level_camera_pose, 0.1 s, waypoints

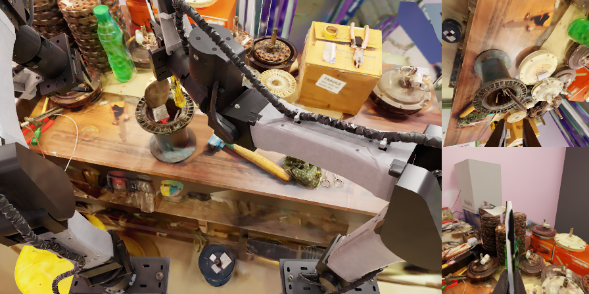R -112 302 456, -55 -10 83, 83 -3 55, 7. L -267 405 417, 20 91 38, -28 -31 91, 18. Camera 686, 0 84 55, 100 -1 0
R472575364445490583583497555007 L433601354520591538472469591018

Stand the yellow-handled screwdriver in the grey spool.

R471571362446478581583499556000 L433601354520590538472468591018
